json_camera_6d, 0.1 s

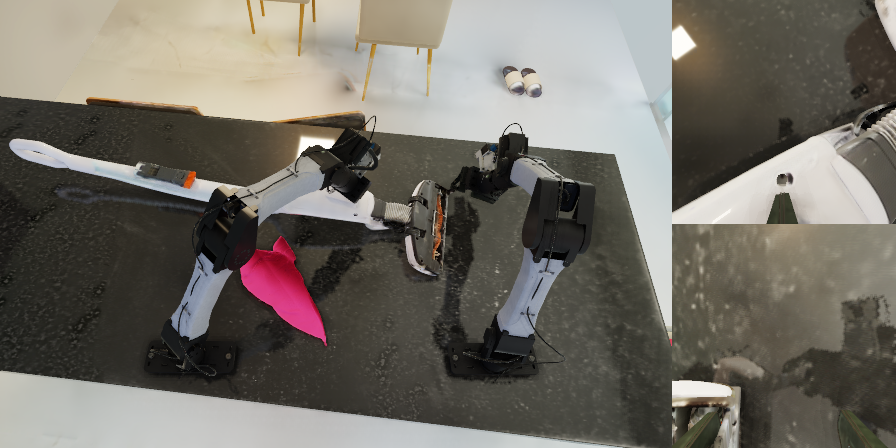R 363 -97 1150, -35 11 93, 90 30 31, 70. L 53 -95 1064, 32 11 94, 73 60 -32, 0. Camera 989, 1 -50 -87
{"right": {"position": [0.363, -0.097, 1.150], "rotation": [0.247, -0.947, 0.207, 0.903, 0.302, 0.305], "gripper": 0.070}, "left": {"position": [0.053, -0.095, 1.064], "rotation": [0.599, -0.792, -0.115, 0.732, 0.600, -0.323], "gripper": 0.000}}

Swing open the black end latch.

{"right": {"position": [0.369, -0.098, 1.150], "rotation": [0.256, -0.946, 0.198, 0.907, 0.306, 0.289], "gripper": 0.070}, "left": {"position": [0.048, -0.071, 1.082], "rotation": [0.630, -0.775, -0.043, 0.722, 0.605, -0.335], "gripper": 0.000}}
